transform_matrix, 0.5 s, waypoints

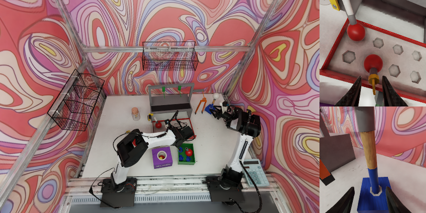R 529 -379 53, 75 65 -11, 65 -76 -6, 55. L 287 -7 83, 64 12 -76, 34 -93 13, 38. Camera -140 69 891, 64 -1 -77, -2 -100 -1
right matrix: 0.123 0.647 0.752 0.529 0.025 -0.760 0.650 -0.379 0.992 -0.061 -0.110 0.053; gripper: 0.055
left matrix: 0.693 0.340 0.636 0.287 0.344 -0.931 0.123 -0.007 0.634 0.134 -0.762 0.083; gripper: 0.038

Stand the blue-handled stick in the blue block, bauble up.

right matrix: 0.092 0.665 0.741 0.495 0.028 -0.746 0.666 -0.381 0.995 -0.041 -0.087 0.085; gripper: 0.056
left matrix: 0.684 0.346 0.643 0.291 0.362 -0.925 0.112 -0.010 0.633 0.156 -0.758 0.080; gripper: 0.039
